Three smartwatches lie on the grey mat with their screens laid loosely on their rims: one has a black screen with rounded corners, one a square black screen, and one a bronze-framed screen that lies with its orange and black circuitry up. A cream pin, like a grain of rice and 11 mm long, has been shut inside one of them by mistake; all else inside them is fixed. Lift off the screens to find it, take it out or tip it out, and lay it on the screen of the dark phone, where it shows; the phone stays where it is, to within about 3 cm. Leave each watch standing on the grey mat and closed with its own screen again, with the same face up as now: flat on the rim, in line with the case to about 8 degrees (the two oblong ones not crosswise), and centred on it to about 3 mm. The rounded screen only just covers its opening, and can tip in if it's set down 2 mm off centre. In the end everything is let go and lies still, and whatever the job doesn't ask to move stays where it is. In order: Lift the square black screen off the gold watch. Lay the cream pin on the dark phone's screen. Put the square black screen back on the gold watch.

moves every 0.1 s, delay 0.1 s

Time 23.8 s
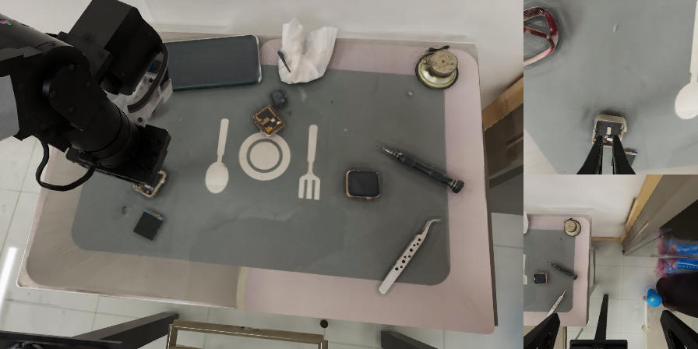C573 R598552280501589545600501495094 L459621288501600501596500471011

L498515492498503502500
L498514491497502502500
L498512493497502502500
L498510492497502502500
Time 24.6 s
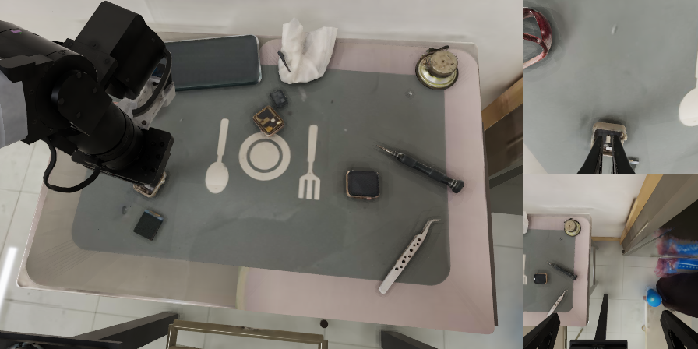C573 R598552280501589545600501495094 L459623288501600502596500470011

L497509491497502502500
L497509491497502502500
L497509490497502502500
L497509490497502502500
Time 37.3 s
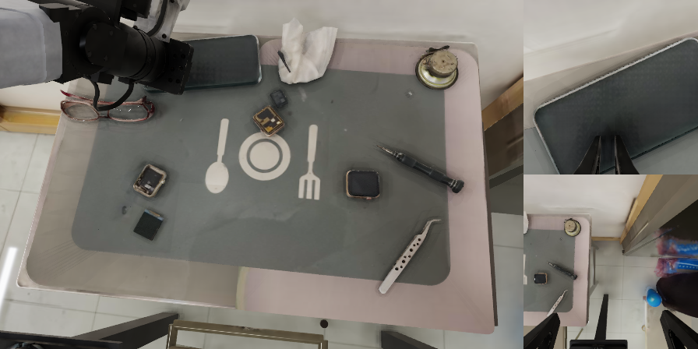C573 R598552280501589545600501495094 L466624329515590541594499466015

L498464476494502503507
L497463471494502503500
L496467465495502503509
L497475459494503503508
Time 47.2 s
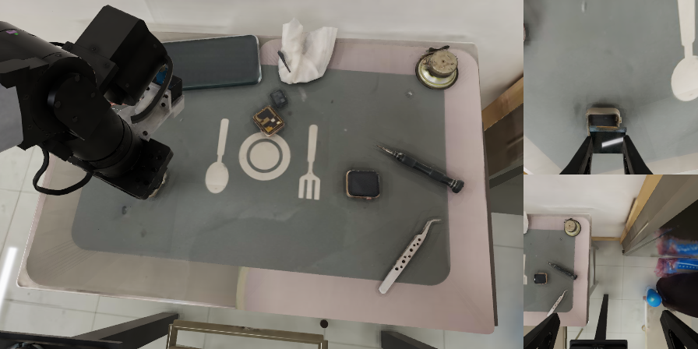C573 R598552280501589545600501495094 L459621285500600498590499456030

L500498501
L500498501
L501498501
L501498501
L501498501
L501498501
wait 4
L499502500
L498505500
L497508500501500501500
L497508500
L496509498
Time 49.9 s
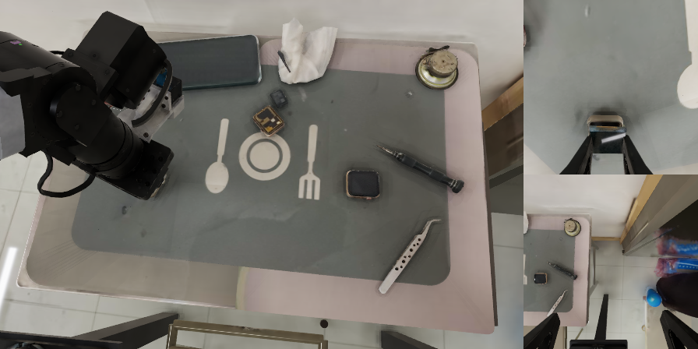C573 R598552280501589545600501495094 L459623286500600501590500456030

L499503499
L499501499
hold
hold
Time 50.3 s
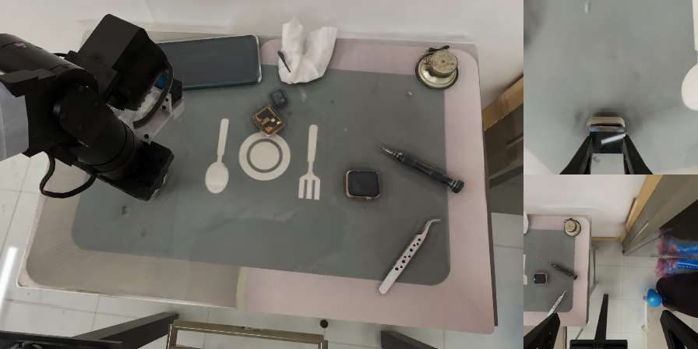C573 R598552280501589545600501495094 L458624285500600500590501456030

L499498500
L499496499
L501495499
L503493498
L502494498
L502496500
L501497502
L501499502
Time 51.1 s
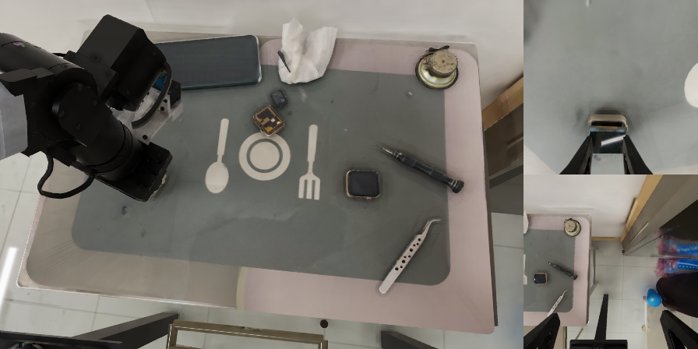C573 R598552280501589545600501495094 L458624285499600500590501456030

L501499501
L501499501
L501500501
hold
hold
L500500501
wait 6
L500500500500500500520
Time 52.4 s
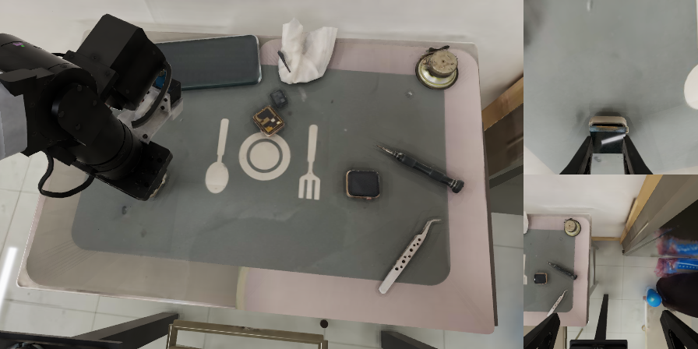C573 R598552280501589545600501495094 L458624285499600500590501456030

L500500500500500500520
L500500500500500500512
hold
L500497500
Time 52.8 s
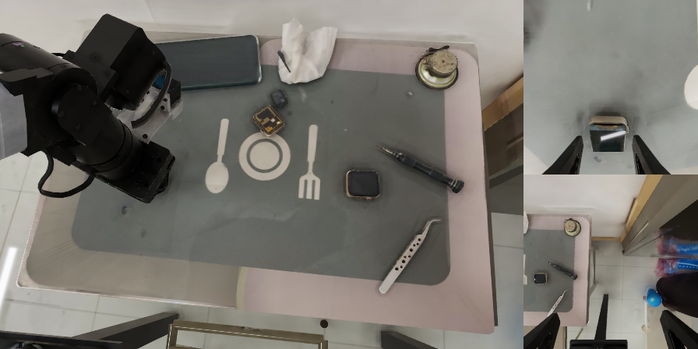C573 R598552280501589545600501495094 L458624285499600500590501456048

L500494500
L500491500
L500488500
L498475502
L495462504
L482450508
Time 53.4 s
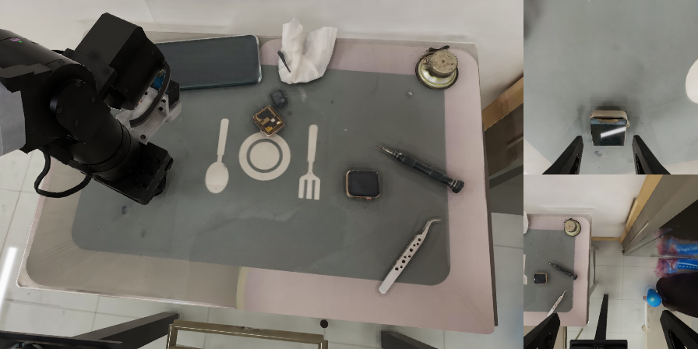C573 R598552280501589545600501495094 L457622285498600498590501456048

L470445508
L467456504
L474470499499503500500
L483481495498504501500
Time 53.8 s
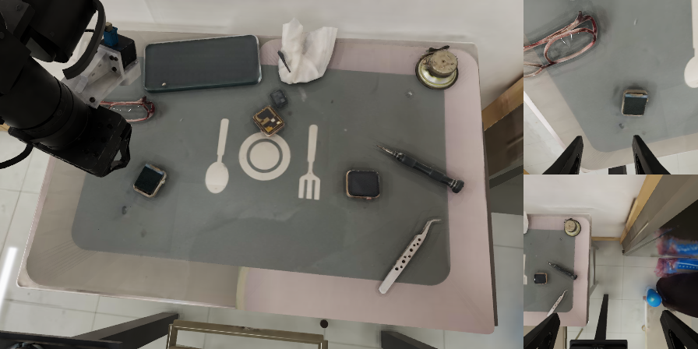C573 R598552280501589545600501495094 L448609290500600502592501460048

L488485497499504500500
L491484501
L493484503
L495484503
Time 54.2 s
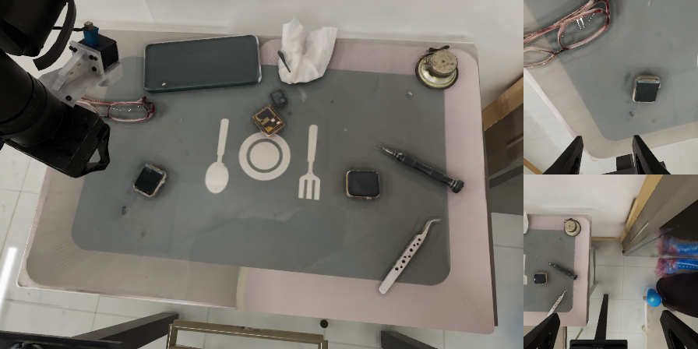C573 R598552280501589545600501495094 L444607289499600498591500457048

L495485503
L494485503
L494485503
L497486503
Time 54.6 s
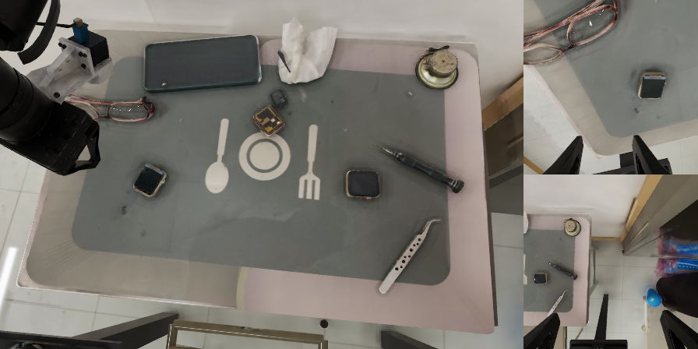C573 R598552280501589545600501495094 L441606289499600498590500457048

L500487503503501499500
L501488503
L502488503
L502488503
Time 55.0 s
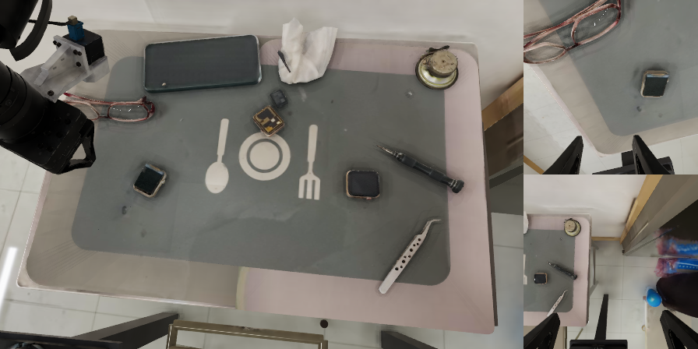C573 R598552280501589545600501495094 L441606289499600498590500456048

L501489502
L501490502
L501494500
L501497500
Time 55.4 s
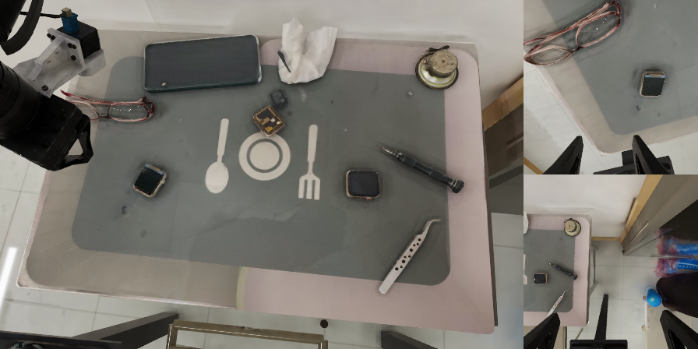C573 R598552280501589545600501495094 L441603290499600500590500456048

hold
hold
hold
hold
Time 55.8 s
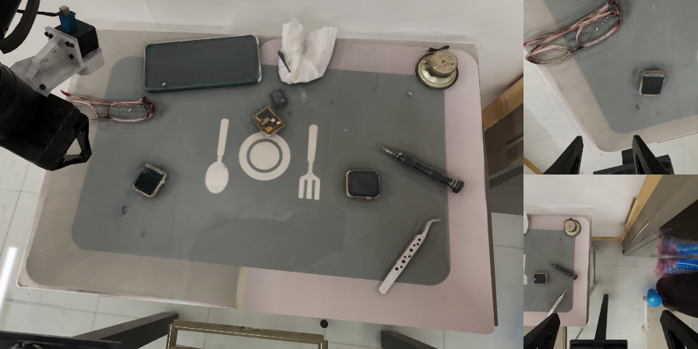C573 R598552280501589545600501495094 L441603290499600500590500456048

hold
hold
hold
hold
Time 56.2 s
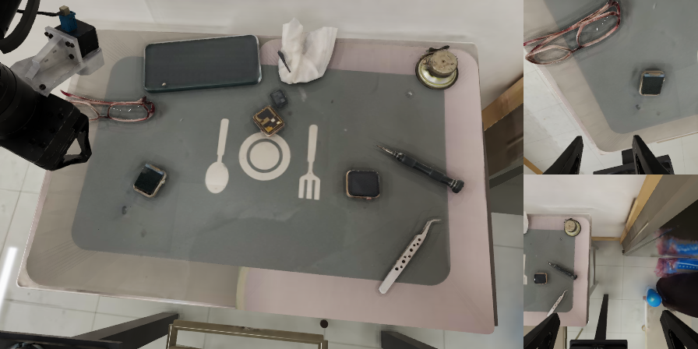C573 R598552280501589545600501495094 L441603290499600500590500456048

hold
hold
hold
hold
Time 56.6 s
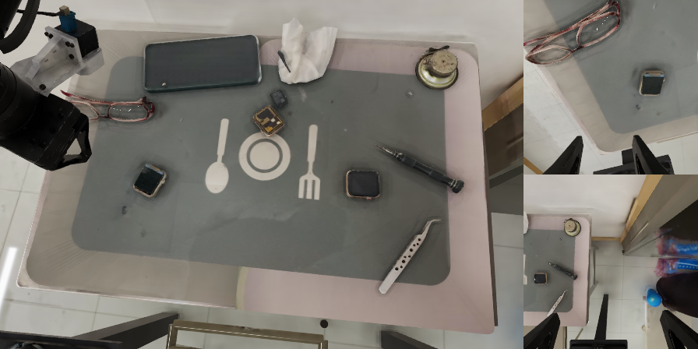C573 R598552280501589545600501495094 L441603290499600500590500456048

hold
hold
hold
hold
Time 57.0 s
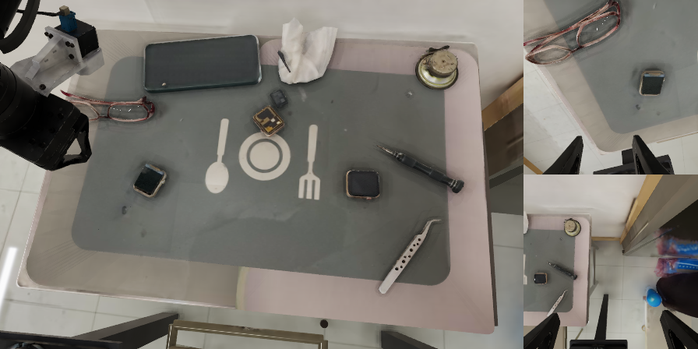C573 R598552280501589545600501495094 L441603290499600500590500456048

done
